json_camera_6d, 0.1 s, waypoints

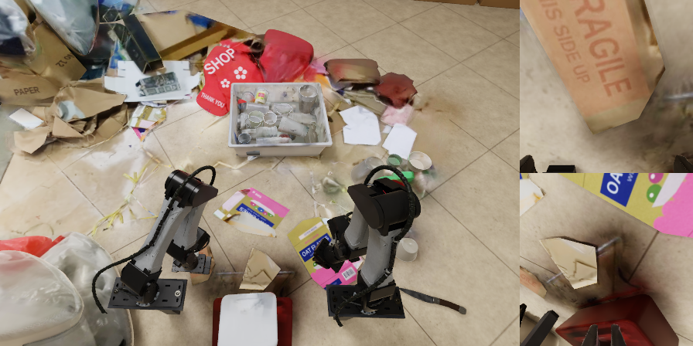R 197 303 1013, -38 43 82, 71 71 -4, 11. L -246 359 1099, -1 50 86, 100 6 -2, 93. Camera 1217, 0 -53 -85
{"right": {"position": [0.197, 0.303, 1.013], "rotation": [0.596, -0.564, 0.572, 0.706, 0.708, -0.036], "gripper": 0.011}, "left": {"position": [-0.246, 0.359, 1.099], "rotation": [0.059, -0.863, 0.501, 0.998, 0.057, -0.020], "gripper": 0.093}}

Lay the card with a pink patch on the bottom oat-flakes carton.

{"right": {"position": [0.191, 0.312, 1.019], "rotation": [0.600, -0.539, 0.591, 0.688, 0.725, -0.037], "gripper": 0.011}, "left": {"position": [-0.246, 0.376, 1.104], "rotation": [0.054, -0.851, 0.523, 0.998, 0.052, -0.018], "gripper": 0.093}}
